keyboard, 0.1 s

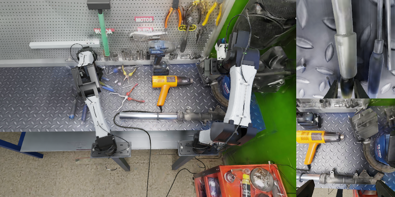R 306 628 486, -1 88 48, 100 0 3, 92. L -319 932 626, 0 100 -2, 45 1 89, 26. Camera 949, 0 88 47, 100 -1 0

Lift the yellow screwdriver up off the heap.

L> d1 f1 x1
